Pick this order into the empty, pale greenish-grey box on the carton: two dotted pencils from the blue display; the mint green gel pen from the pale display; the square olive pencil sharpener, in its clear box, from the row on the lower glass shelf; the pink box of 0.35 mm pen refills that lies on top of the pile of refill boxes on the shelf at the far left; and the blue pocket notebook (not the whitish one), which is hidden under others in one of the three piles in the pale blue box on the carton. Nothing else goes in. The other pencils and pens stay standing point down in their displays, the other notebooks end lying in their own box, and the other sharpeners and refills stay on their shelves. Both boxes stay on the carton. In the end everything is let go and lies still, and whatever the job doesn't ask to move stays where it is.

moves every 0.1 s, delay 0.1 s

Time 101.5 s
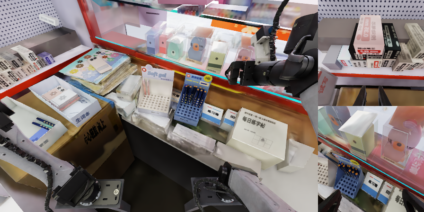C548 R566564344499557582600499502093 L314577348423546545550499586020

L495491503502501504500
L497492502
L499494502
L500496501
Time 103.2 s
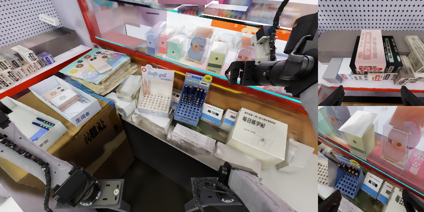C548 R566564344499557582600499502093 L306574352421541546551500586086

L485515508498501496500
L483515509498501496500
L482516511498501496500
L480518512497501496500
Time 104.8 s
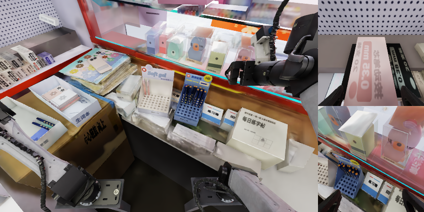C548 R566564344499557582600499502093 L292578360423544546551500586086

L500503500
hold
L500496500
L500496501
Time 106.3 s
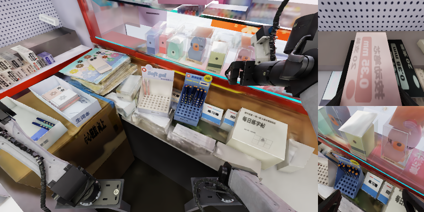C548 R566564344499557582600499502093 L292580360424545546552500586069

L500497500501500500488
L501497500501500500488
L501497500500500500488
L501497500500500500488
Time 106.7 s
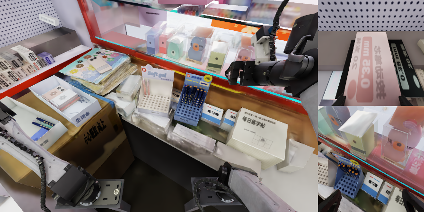C548 R566564344499557582600499502093 L292580360424545546551500586059

L500497500501500500494
L500497500501500500494
L501490500500500500494
L502482499500500500504
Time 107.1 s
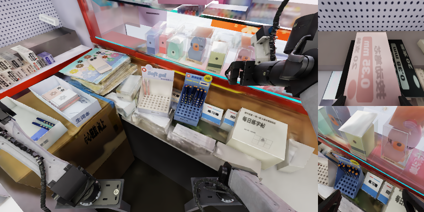C548 R566564344499557582600499502093 L292580360424546546551500586059

L508474496
L513475493
L527484484
L540478477
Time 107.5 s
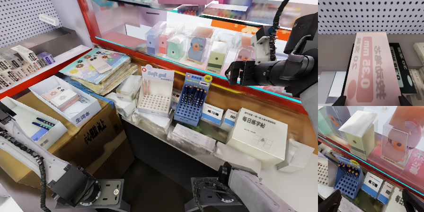C548 R566564344499557582600499502093 L295578358426550545551500586059

L554467468503499505500
L559460464505499508500
L561470463505497509500
L561479464505495509500
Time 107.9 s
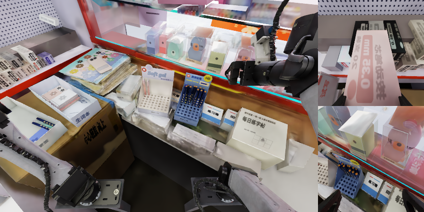C548 R566564344499557582600499502093 L316576345428554543551500586059

L560493467505493508500
L557503468504492507500
L548506477504493506500
L539505482504494506500
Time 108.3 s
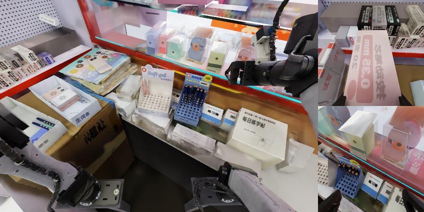C548 R566564344499557582600499502093 L338581333426555539547501588059

L532509484504493507500
L531518483504493506500
L525529487504494506500
L516534490504495506500
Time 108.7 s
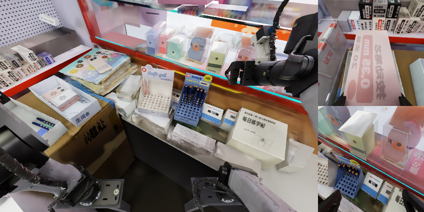C548 R566564344499557582600499502093 L351591327425555536544501590059

L503534496504495506500
L495531501505496507500
L489528506506497508500
L488532507505498508500
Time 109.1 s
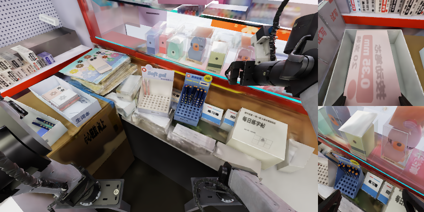C548 R566564344499557582600499502093 L353606325424556534541501591059

L489525506505498507500
L489516506505498508500
L491500505506498508500
L494497502504498507500
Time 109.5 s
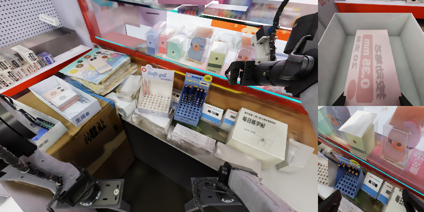C548 R566564344499557582600499502093 L351616327423554535541501591060

L497495501503498505500
L498497500502498504500
L499499499502498503500
L499500499502498503500
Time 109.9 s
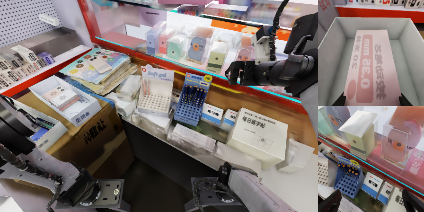C548 R566564344499557582600499502093 L350614327422551535541500591059

hold
hold
hold
hold
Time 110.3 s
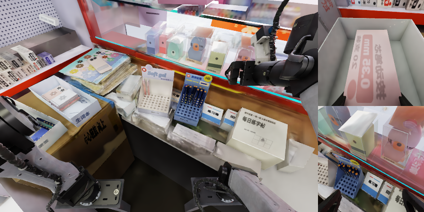C548 R566564344499557582600499502093 L350614327420549535540500592060

hold
hold
hold
L501501500499501499522
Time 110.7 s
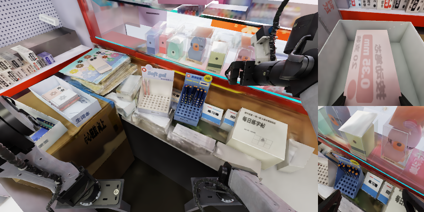C548 R566564344499557582600499502093 L350614327420548535539500592060

L501501500499501499522
L501501500499501499514
L502502500
L502502500
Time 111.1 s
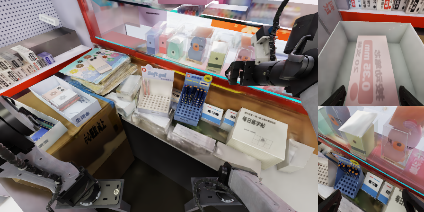C548 R566564344499557582600499502093 L349614327419548535539499592080

L502502499
L502495499
L502488499
L503469499499500498500
L502453500499500498500
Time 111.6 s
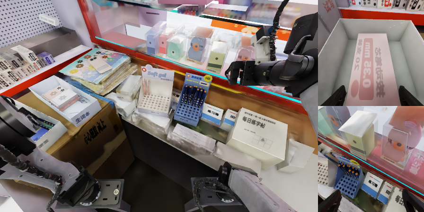C548 R566564344499557582600499502093 L350612326420550534539500592080

L504443499498501497500
L509445498497501494500
L519458499495503492500
L528467501494506491500
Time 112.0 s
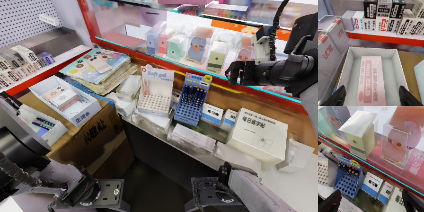C548 R566564344499557582600499502093 L350588328419546536540499592080

R504499496500502500500 L541478506495510491500
R509499493500504500500 L549483510496514493500
R516498487500506500500 L563486518497519495500
R520497482499508500500 L573487524498523497500
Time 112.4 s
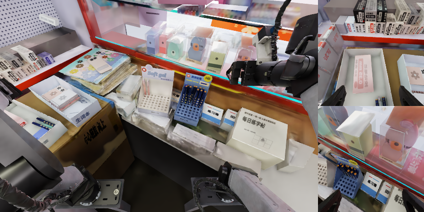C548 R568564343502557582600499498093 L363579332426550545551499586080

R520497479499508501500 L581486528499527499500
R518497478499507501500 L584489528499528499500
R518495478499507500500 L584493527498528499500
R517493478499506500500 L584496526497528499500
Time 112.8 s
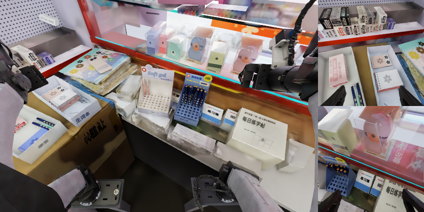C548 R577564336512558580599500485093 L391571343443547568576498565080

R516492479500506500500 L584496523497527499500
R516493479500506500500 L583492519499525500500
R511495482499504500500 L582487514501523501500
R508495486499502500500 L581484511503521501500
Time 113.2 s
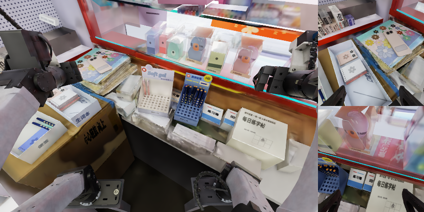C548 R585562329522559578596500473093 L422570352471548583594499534080

R501495492 L580484507503520501500
R498496496 L579485504504518501500
R495497498 L579488500504517500500
R495497498 L578491498503516500500
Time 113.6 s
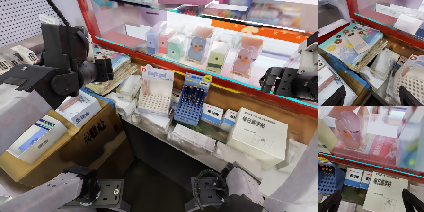C548 R586562328523559578596500472093 L453566354496545589600499505080

R496497499 L578491495504514499500
R496497499 L578489494506513498500
R497497499 L579489490507513497500
R498497499 L578489489507512497500
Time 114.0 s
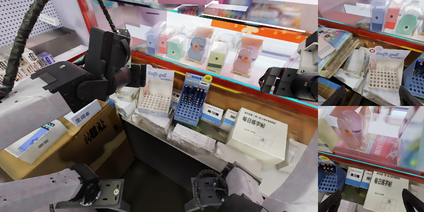C548 R585561327522559578596500474093 L479567350515545588599501483080

L579488489507512496500
L580488490507511495500
L580491497507510495500
L580493504507510495500
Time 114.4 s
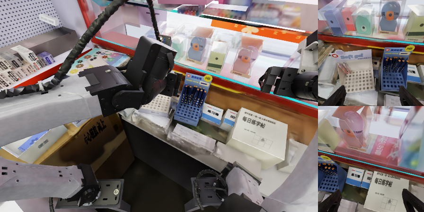C548 R585561327521559578597500474093 L511568344534542584592502462080

L576497517506508495500
L573498525506508495500
L563499530505507495500
L555499529505507495500
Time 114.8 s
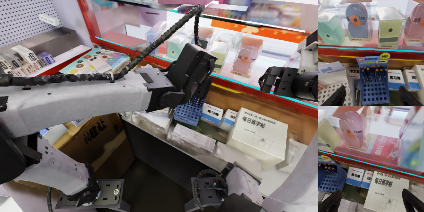C548 R585561327521559578597500474093 L535572350541539582589502454080

L540497524504506495500
L530496519504505496500
L516494513503503497500
L508493510502501498500
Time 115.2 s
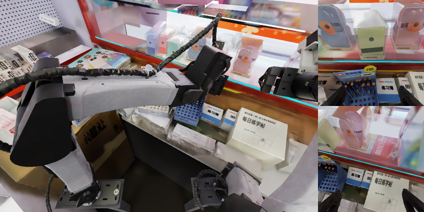C548 R585561327521559578597500474093 L546573355547537580586500449080

L504494507
L503495507
L502499506
L502500506
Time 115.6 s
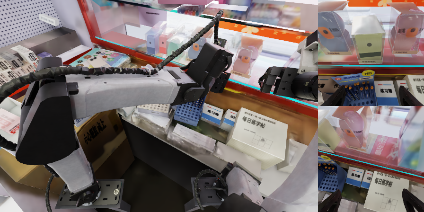C548 R585561327521559578597500474093 L546572355548535580586500449080

L501500505
L500499504
L500498502
L500498501
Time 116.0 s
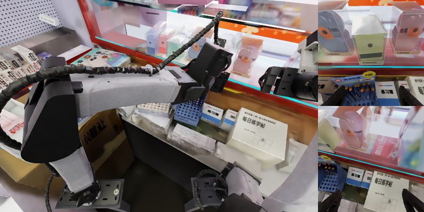C548 R585561327521559578597500474093 L546572357548535580586500449080

hold
hold
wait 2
L503501507
L507503514
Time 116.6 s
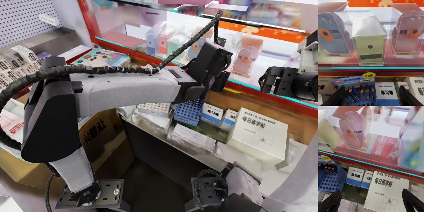C548 R585561327521559578597500474093 L547572357548535580586500449080

L511505523
L513508527
L514508526
L515506524501501500500
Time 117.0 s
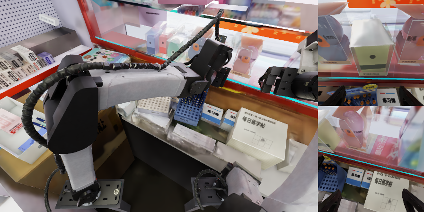C548 R585561327521559578597500474093 L551573366547535581587500450080

L515503521
L515502520
L514501518
L512503516
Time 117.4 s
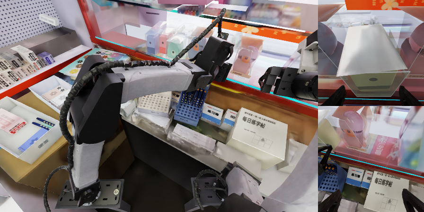C548 R585561327521559578597500474093 L556573374548532582587499450080

L507506509
L502509503497501503500
L499510499497501503500
L499508498498501503500
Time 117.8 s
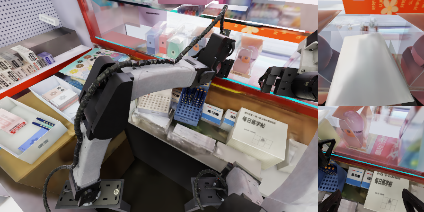C548 R585561327521559578597500474093 L557572376548532582586499449080

L499508499498500503500
L499508499498500503500
L499507499
L500505499
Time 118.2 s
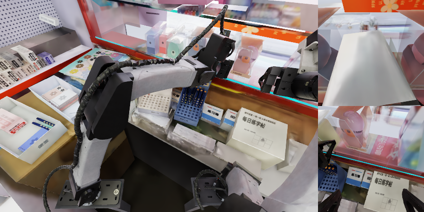C548 R585561327521559578597500474093 L557573376548533581586500449080

L500503500
hold
hold
hold
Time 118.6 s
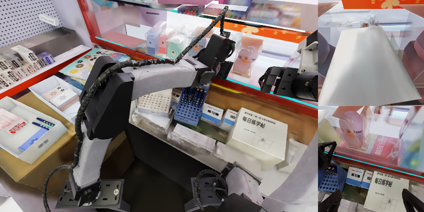C548 R585561327521559578597500474093 L557575376547535581586500449080

hold
L500499500500500499495
L500500500500500499495
L500500500500500500490
L500500500500500500490
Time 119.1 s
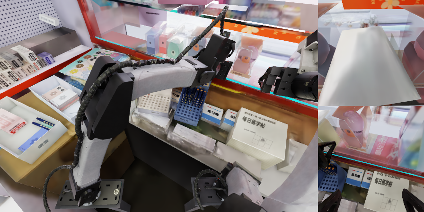C548 R585561327521559578597500474093 L557574376548535581586500449073

L500500500500500500490
L500500500500500499490
L500500500500500499490
L500500500500500500490
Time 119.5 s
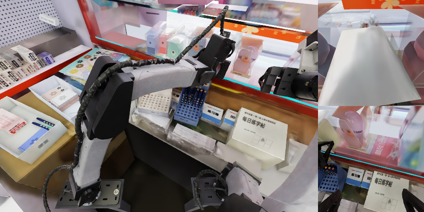C548 R585561327521559578597500474093 L557574376548535581586500449059

L500500500500500500490
L500500500500500500490
L500500500500500500495
L500500500500500500495
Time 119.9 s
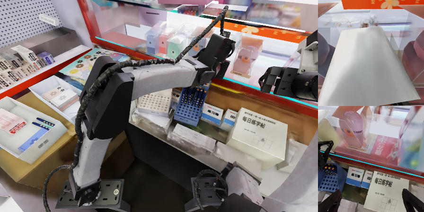C548 R585561327521559578597500474093 L557574376548535581586500449057

L499494499500500500495
L498489497500500500505
L493486489
L488484480
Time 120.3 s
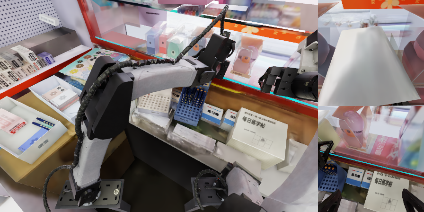C548 R585561327521559578597500474093 L557574376548535581586500449057

L479481465
L471478453
L470472448
L471467448502499497500
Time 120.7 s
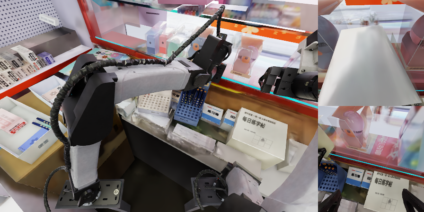C548 R585561327521559578597500474093 L550574365547539579585502448057

L466464457503497495500
L459463464503495495500
L449466476503493495500
L441470485503492495500
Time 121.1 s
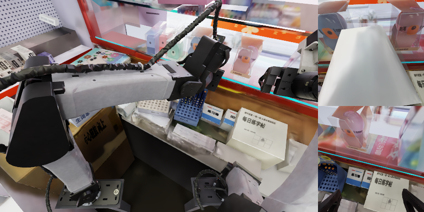C548 R585561327521559578597500474093 L540568353547539579585502448057

L429477492502489496500
L419482497501486497500
L409486502501481497500
L406489503501479497500
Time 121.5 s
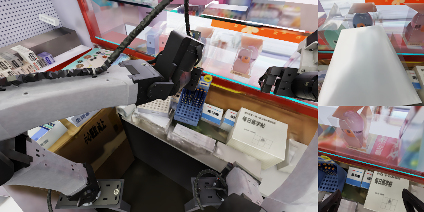C548 R585561327521559578597500474093 L517565351539539583590501457057

L405493503500477498500
L405496503500476498500
L406498503499476499500
L407501502499477499500
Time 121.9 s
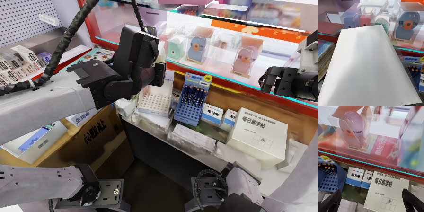C548 R585561327521559578597500474093 L487565353518540590598500480057

L408501499499477499500
L411503496499478499500
L414504491499479499500
L416505488499479499500
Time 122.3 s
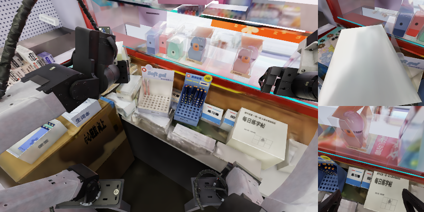C548 R585561327521559578597500474093 L459566354495542590600499506057

L419506482499479499500
L421506479499478500500
L423507475499478500500
L424507472499477500500
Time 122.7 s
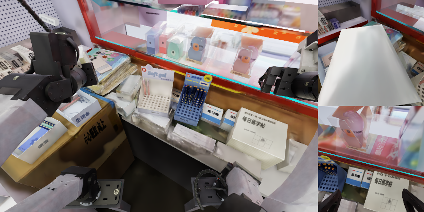C548 R585561327521559578597500474093 L425569348466546582592499539057

L426508467499477500500
L428507465500477500500
L433507462500477500500
L436506462501478500500
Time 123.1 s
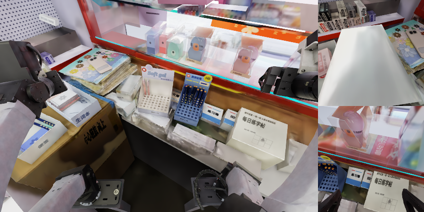C548 R585561327521559578597500474093 L398574336443550565575499566057

L442506466501480501500
L445508470501481502500
L452513477502483503500
L456517480503485504500
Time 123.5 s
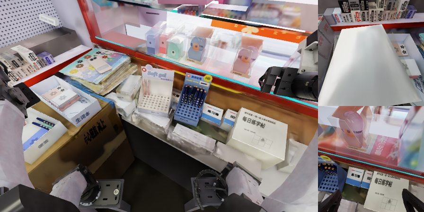C548 R585561327521559578597500474093 L379581323430555546555500584057

L465525486504487506500
L471530491505489507500
L479526498505492508500
L483517500506493509500
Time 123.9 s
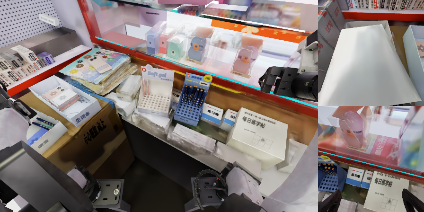C548 R585561327521559578597500474093 L372596318428559537546501589057

L485508502508494510500
L487505503508495511500
L488507503507496510500
L489508503507496509500
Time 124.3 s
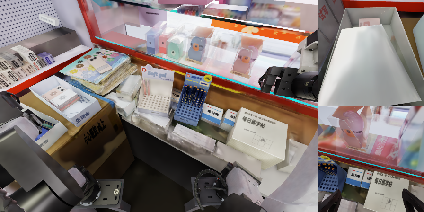C548 R585561327521559578597500474093 L370608318426558534543502590057

L490505503507497509500
L491503503506497508500
L494501501504497506500
L497500499503498504500
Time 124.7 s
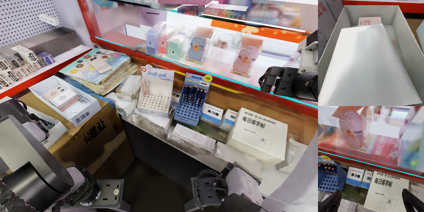C548 R585561327521559578597500474093 L368611319423553536542500591057

L500499498502498502500
L500499498
L500499498
L500499498
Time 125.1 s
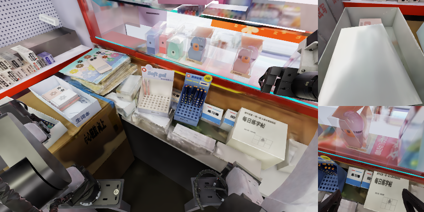C548 R585561327521559578597500474093 L368612319422552536542500591058

L500499498
L500499498
L500499498
L500499498
